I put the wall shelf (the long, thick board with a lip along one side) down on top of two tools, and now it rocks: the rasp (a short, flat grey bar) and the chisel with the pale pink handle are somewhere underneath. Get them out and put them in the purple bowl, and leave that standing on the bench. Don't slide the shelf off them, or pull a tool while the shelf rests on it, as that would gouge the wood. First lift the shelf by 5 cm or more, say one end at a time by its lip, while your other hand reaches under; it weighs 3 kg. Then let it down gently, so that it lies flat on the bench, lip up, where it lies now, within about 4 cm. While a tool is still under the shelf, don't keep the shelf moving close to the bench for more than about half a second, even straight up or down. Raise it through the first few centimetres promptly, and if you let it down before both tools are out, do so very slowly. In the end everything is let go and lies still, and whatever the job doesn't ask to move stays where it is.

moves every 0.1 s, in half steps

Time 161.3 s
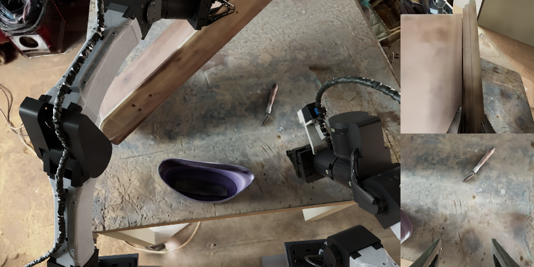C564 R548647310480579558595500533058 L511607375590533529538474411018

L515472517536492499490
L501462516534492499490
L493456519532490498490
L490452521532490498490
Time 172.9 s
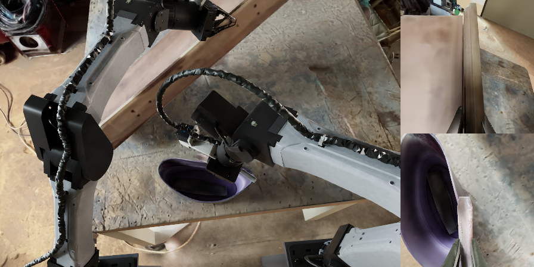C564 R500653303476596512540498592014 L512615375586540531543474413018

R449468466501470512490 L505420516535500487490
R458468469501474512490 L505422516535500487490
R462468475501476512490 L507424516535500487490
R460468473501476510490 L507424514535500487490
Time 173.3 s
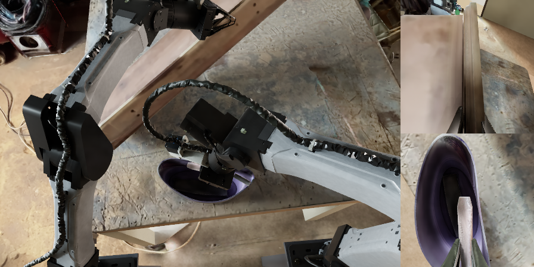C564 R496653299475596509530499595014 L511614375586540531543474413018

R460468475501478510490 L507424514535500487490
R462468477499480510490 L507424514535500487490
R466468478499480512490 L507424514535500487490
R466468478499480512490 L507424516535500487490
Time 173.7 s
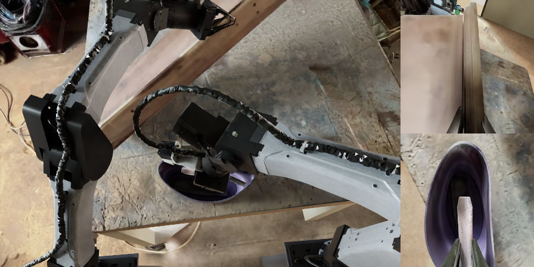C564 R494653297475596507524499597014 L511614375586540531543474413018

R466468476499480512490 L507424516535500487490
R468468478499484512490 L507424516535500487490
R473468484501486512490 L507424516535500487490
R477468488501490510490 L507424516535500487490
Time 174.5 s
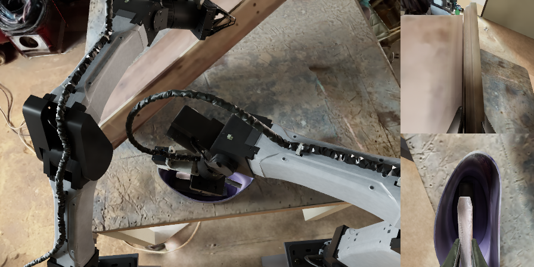C564 R491652295473596505518500598014 L511614375586540531543474413018

R488474495501494508490 L507424516535500487490
R494482496500498506490 L507424516535500487490
R500488496 L507424516535500487490
R502492498 L507424516535500487490
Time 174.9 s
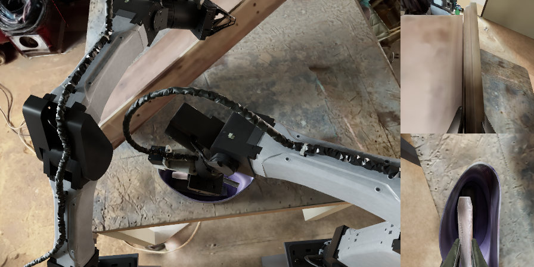C564 R489650294470595505516500599014 L511614375586540531543474413018

R502496500 L507424516535500487490
L507424516535500487490
L507424516535500487490
L507424516535500487490
R498532504 L507424516535500485490
R498562506 L507424516535500487490
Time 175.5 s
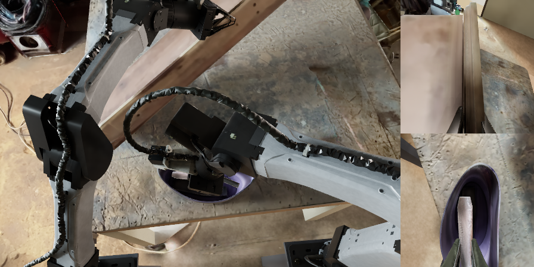C564 R489650294469595505516500599014 L511614375586540531543474413018

R497582508 L507424516535500485490
R497592508 L507424516535500487490
R489592513 L507424516535500487490
R489584513 L507424516535500485490
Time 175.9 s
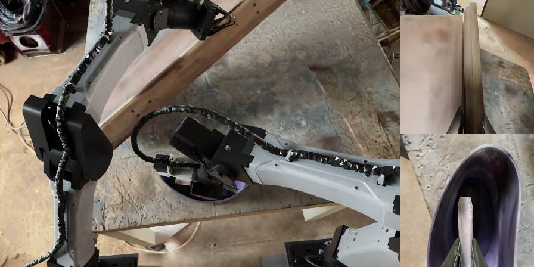C564 R490661294470595504516500599014 L511614375586540531543474413018

R491576513 L507424516535500485490
R491560511 L505424516535500485490
R493546511 L505424516535500485490
R497540508 L505422516535500485490
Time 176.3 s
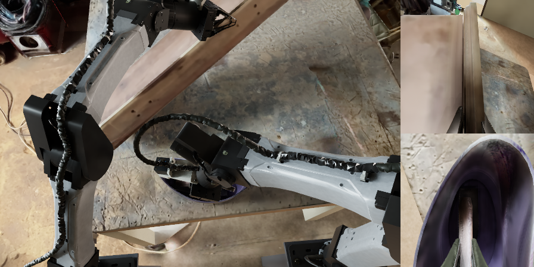C564 R489666295469595505516499599014 L512615374586540531543475413018

R500534506 L503420516535500485490
R504530502498502496514 L506426500533506486490
R504526502498502496510 L509434481531512488490
R506494500498502496508 L513444459527520490490
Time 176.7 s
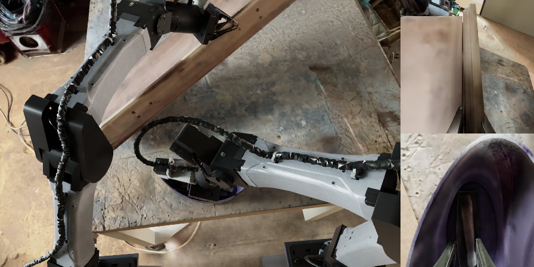C564 R488668295468595505515499599024 L513616372587541529541476412018

R506456500 L512452445523528490490
R506428500 L510458441521528490490
R502402502 L516472445522528494490
R506390500 L520486450522526496490
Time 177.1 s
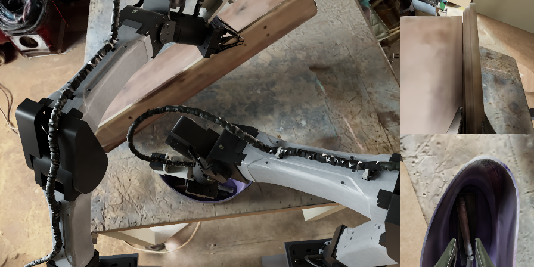C564 R487660296469595505515500599024 L516617362589542519531475408018

R514396495 L523500460522524500490
R538408493498508496500 L523516464522522502490
R563420489496516494500 L525528460520524505490
R574430491496520494500 L524528466520522505490
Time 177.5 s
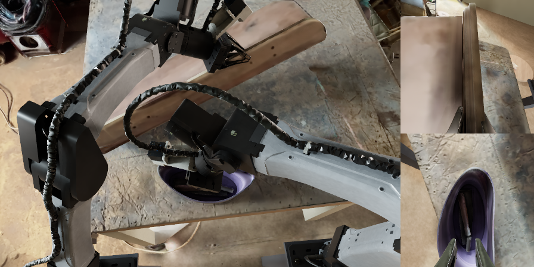C564 R490647295468595506518500598024 L520623353588547510523476406018

R584440494498526496500 L520532470520520505490
R590450495500530498500 L520536472522520504490
R596462497500532496500 L518536475522520502490
R604472494498534494500 L518542477522518504490
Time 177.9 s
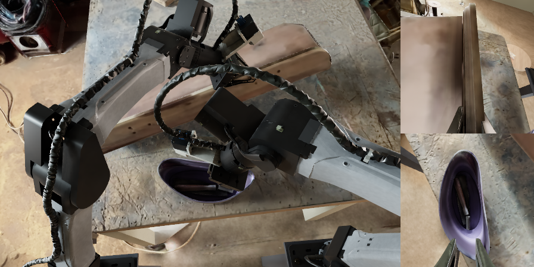C564 R501639295467594510531501595024 L523630345585553504518478404018

R604478496497534492500 L520550476521518507490
R602480494497534492500 L523554480521518507490
R602480492497534492530 L521560492523514508490
R602478492498534494530 L522562502523510508490
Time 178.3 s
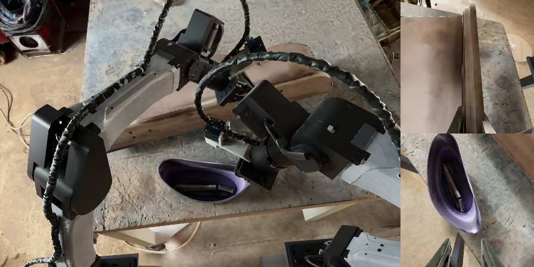C564 R515635296469594514546501589044 L525638339581559500514482403018

R602480492498532494517 L525562508525508508490
R574488491497522492500 L525566514525506508490
R543496489497512492500 L527572518525506508490
R523504488497506492500 L528574520525506508490
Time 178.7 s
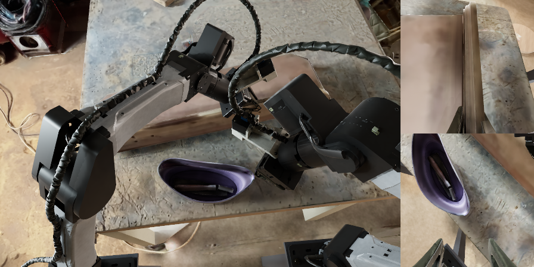C564 R524633296472594518555501583053 L527645336576565502514486402018

R515504491498504494500 L530578522523506508490
R514504493498504494500 L530578524523508508490
R514502493500504494500 L528580524521508507490
R512502495 L528582526519508507490
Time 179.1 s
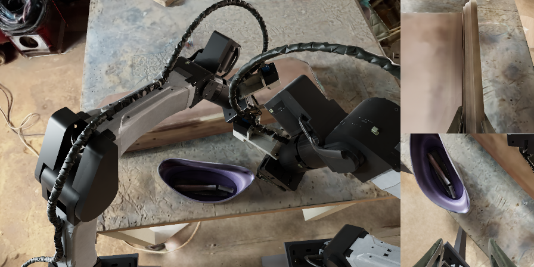C564 R525633295473595517556501583053 L528649335572569504514491401018

R508500495 L530588524519508507490
R504498498 L530590526517508507490
L530590528517508507490
L530590530516508505490
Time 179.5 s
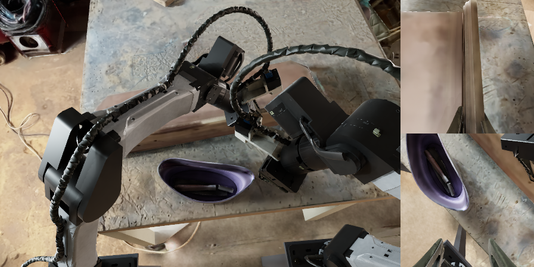C564 R526633295475595517557500582053 L529652334570571505515493401018

L528588528516508505490
L528588528514508503490
L526588526514508505490
L526590526514508505490
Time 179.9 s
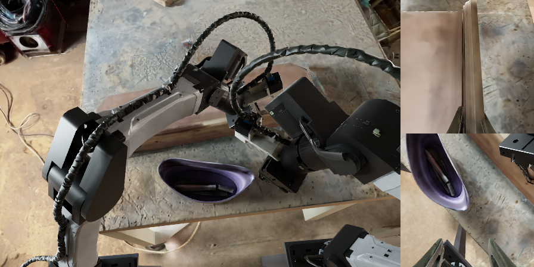C564 R526633295475595517557500582053 L529654334569573506515494401018

L524592524514508505490
L520592521510510505490
L517590517509510507490
L513588515507508508490
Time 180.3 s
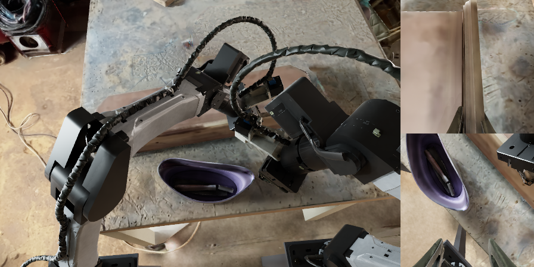C564 R526633295475595517557500582053 L530656333567574507515495401018

L509590513505508508490
L507592510501508510490
L502594506499508510490
L502594506499508512490
L500596504499508512490
L500596504499508512490
L500596506499508512490
L500594506499508512490
L501594508499508510490
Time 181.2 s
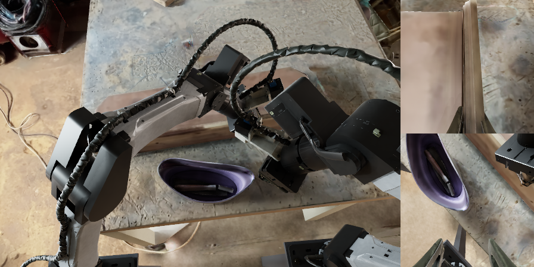C564 R526633295475595517557500582053 L530658333566575506514496401018

L501590508499506510490
L499578510499504508490
L501558510
L499544512
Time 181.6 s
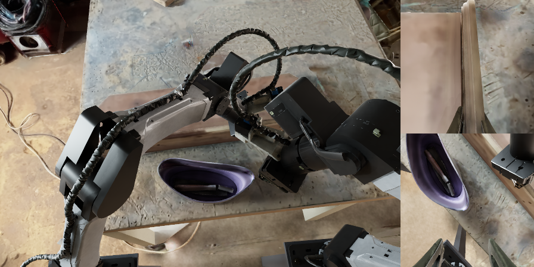C564 R526633295475595517557500582053 L530663332564577505511497401018

L499542510
L498540506
L496536504
L496532500494500502490
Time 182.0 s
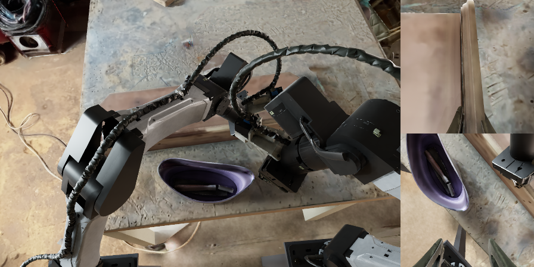C564 R526633295475595518557500582053 L531664333564576505511498401018

L496532500494500502490
L489546483488502507490
L484560469485502511490
L481570459481502513490
L476576452479504518490
L474582444477504520490
L471588440476504522490
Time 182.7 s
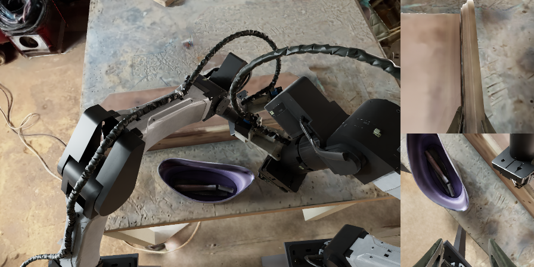C564 R526633295475595518557500582053 L531664333565576505510498401018

L467592438474502522490
L465594436474502524490
L466588444476502524490
L467582454478500524490
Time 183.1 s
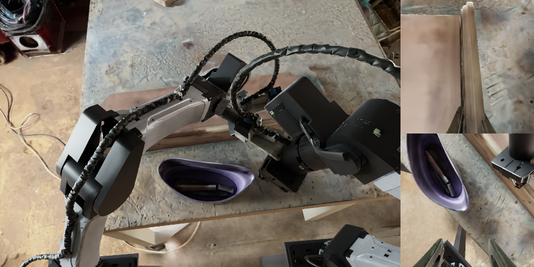C564 R526633295475595518557500582053 L531664333566575505510498401019

L467584454478500524490
L467584454478500524490
L467584454478500524490
L467584454478500524490
L467584454478500524490
L467582454478500524490
L467582454478500524490
L467582454478500524490
L464570449474502524490
L462556443470502522490
L464558443470502522490
L464558443470502522490
L464558443470502522490
L464558443470502522490
L464558443470502522490
L464558445470502522490
L464558445470502522490
L464556445472502522490
L464556447472502522490
L464554447472502522490
L473510460479500516536
L482468473487500511536
L487430487494494506529
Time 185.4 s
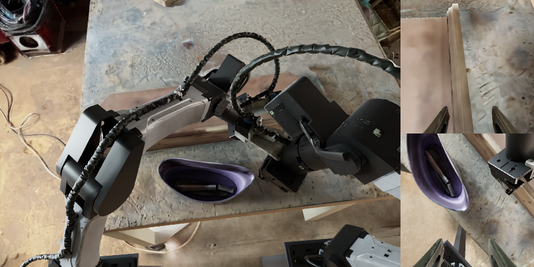C564 R526633295475595518557500582053 L531663330567574498502496400053

L489394515504482504500
L455380515504470504500
L418384504500460506500
L391412492493454511500
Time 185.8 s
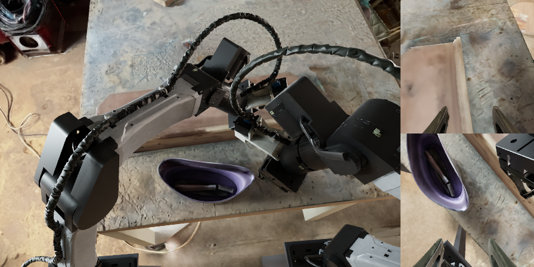C564 R526633295475595518557500582053 L530646329573568504502505400053

L379446489487450515500
L387476496483448519500
L389488494479448520500
L391488496481448519500
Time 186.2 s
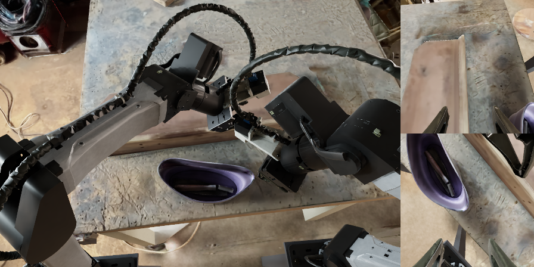C564 R526633295475595518557500582053 L518637326573567511511505401053

L389484496481448519500
L410490501483452519500
L418496502481454519500
L424506500479456520500
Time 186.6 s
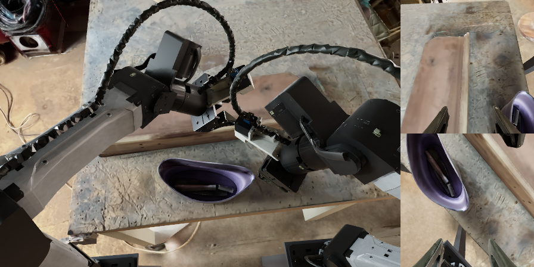C564 R526633295475595518557500582053 L510632325573566517518505402053

L422510500477456520500
L424508500479458520500
L430506501481460519500
L434508501481460519500
